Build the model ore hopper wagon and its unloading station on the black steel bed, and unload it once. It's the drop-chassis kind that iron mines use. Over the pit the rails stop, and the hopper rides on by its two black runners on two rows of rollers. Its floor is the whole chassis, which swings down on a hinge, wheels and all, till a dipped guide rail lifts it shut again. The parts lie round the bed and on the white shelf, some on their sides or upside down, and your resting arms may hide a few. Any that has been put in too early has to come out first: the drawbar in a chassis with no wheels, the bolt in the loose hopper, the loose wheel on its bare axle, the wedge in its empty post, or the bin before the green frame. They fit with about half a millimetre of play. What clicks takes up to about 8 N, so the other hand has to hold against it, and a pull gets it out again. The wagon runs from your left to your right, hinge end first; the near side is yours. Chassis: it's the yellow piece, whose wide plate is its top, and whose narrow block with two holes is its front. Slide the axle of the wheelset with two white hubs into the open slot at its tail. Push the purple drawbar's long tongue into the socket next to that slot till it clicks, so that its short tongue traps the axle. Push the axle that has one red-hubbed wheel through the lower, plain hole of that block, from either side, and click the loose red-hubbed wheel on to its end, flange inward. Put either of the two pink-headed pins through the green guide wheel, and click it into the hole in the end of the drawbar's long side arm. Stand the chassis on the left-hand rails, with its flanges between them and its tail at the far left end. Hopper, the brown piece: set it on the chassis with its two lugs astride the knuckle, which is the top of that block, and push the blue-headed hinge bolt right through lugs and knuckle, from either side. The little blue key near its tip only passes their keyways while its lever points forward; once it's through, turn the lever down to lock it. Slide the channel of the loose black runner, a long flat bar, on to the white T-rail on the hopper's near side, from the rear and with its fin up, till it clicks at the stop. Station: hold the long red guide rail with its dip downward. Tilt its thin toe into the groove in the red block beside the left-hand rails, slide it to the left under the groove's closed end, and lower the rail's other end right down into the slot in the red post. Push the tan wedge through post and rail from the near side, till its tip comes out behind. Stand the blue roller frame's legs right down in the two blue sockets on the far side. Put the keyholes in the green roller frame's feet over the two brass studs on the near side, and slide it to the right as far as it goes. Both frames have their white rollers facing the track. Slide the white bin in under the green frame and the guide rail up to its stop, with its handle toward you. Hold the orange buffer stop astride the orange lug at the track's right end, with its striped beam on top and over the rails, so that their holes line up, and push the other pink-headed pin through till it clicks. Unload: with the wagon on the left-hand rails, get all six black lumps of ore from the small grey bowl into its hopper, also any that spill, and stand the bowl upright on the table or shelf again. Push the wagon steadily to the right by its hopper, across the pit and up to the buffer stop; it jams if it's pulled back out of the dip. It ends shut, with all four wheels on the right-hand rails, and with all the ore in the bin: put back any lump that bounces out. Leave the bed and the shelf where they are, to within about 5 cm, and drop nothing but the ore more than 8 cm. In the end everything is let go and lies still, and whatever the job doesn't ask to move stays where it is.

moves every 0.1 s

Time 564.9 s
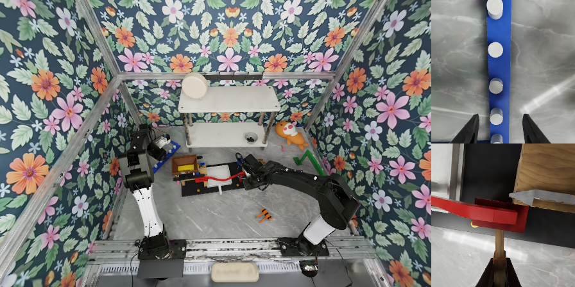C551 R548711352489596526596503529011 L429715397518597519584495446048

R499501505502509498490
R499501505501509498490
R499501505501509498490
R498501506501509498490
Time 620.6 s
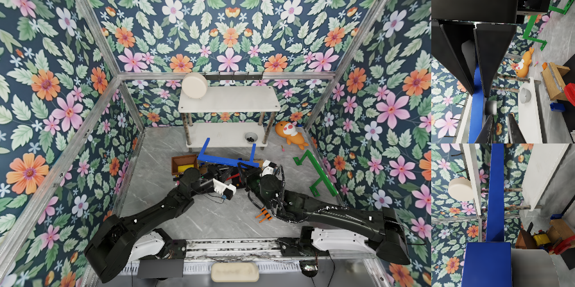C551 R531652347451517586508599485011 L524660346586505551507598479017

R499506497498499498490 L499486502503499496500
R500507498498499497490 L499488501503499497500
R500507498498499497490 L499489501503499497500
R499507498498499497490 L499490501503499498500
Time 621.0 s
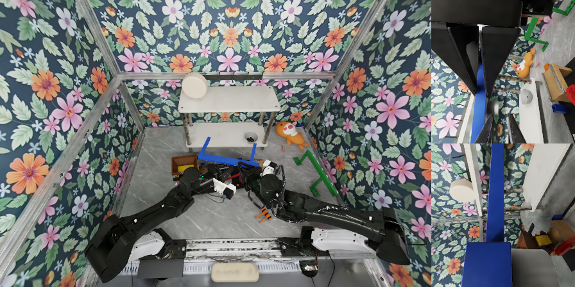C551 R531652347452516586507599485011 L524659346586504551508598479017

R499508498498499497490 L499490501503499498500
R499509498498499497490 L499492501503499498500
R499509498498499497490 L499492501502499498500
R499509498498499496490 L499492501502499498500
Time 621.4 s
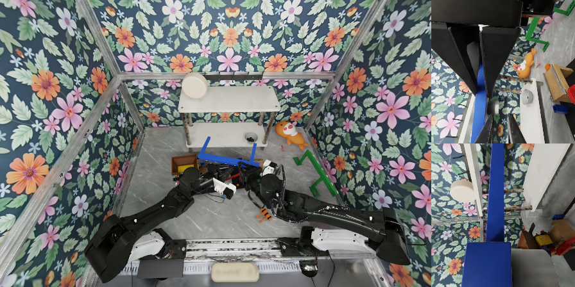C551 R531652347452516586506599485011 L524659346586504551508598480017

R499509498498499496490 L499493501
R499509498498499496490 L499493501
R499509498499499497490 L499493501
R499508498499499497490 L499493501
R499508498499499497490 L499494501
R499508498499499497490 L499494501
R499507498 L499494501
R499507498 L499494501
R499507498 L499494501
R499506499 L499494501
R499506499 L499494501
R499506499 L499494501
R499506499 L499495501
R499506499 L499495501
R499506499 L499495501
R499506499 L499495501
R499507499 L499495501
R499507499499499498490 L499495501
R499507499499499498490 L499495500
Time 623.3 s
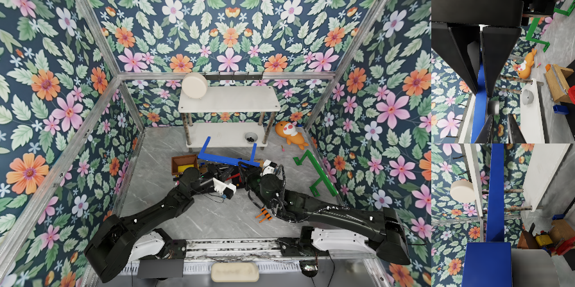C551 R531651347452516586506599485011 L524659346586503551509598480017

R499507499499499497490 L499496500
R499507499499499497490 L499495500
R499507499499499497490 L500496500
R500507499499499497490 L500496500
R500507499499499497490 L500497500
R500508499499499497490 L500497500
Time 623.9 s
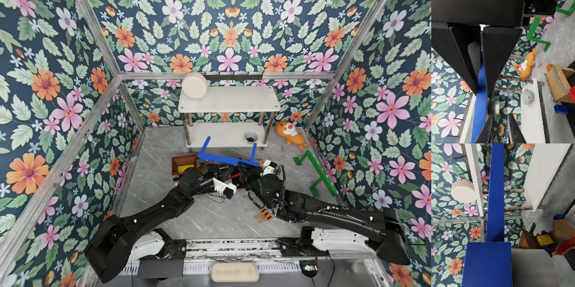C551 R531651347452516586506599485011 L524658346586503552509598480017

R499508499499499497490 L500497500
R499508499499499497490 L500497500
R500508499499499497490 L500498500501500500483
R500509499499499496490 L500498500501500500483
R499507499499499497490
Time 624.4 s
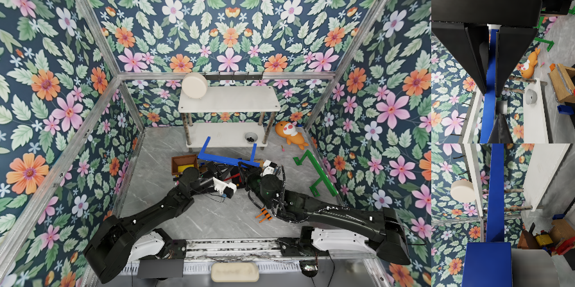C551 R531652347452516586506599485011 L524657346585501552510598481000

R500506499499499497490 L500503499
R499506499499499497490 L500503499
R499506499499499497490 L501504499
R500506499499499497490 L500503499
R500506499499499497490 L500503499
R499506499499499497490 L500503499
R499506499499499497490 L500503499
R500506499499499497490 L501503499
R500506499499499497490 L500503499
R500506499499499497490 L500503499
R499506499499499497490 L500503499
R499506499499499497490 L500503500
R500506499499499497490 L500503499499501500518
R499506499499499497490 L500503499499501500518
R499506499499499497490 L496507494498502501514
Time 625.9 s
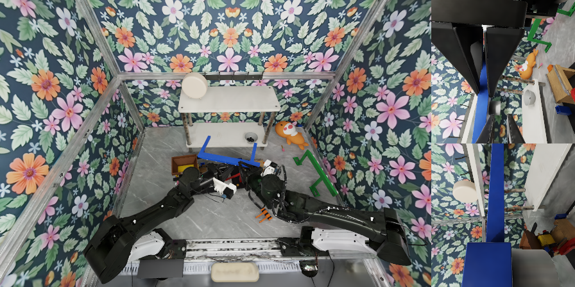C551 R531651347451515586505599486011 L524657346586502551509598481016

R499510500498499496490 L491509491497502502500
R499510500498499496490 L488511488497502503500
R499509500498499496490 L490513490497502503500
R502509502498501495490 L490510493498501501500
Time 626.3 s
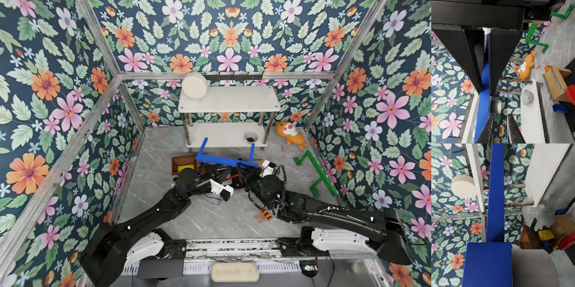C551 R529651346448515584505599485011 L522657343587503549508598480016

R505509504499503495490 L491508495499499500500
R506509505499503495490 L489507496
R506508505499503496490 L489505496500498500500
R506508506499504496490 L489504498500497499500
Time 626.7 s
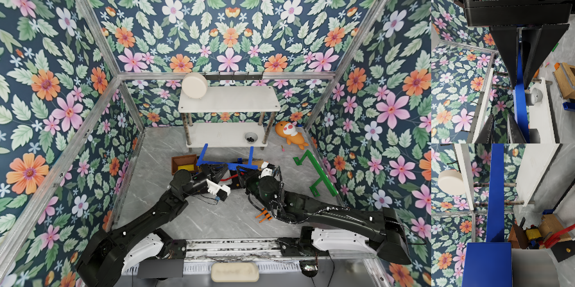C551 R530661344449527581519596480011 L517649343585492552515598490017

R505493508502505503490 L493518496495499503500
R502454511508506517490 L504547497486503509500
R499440512511506523490 L509563500480504514500
R498440511511506523490 L511568501478505515500
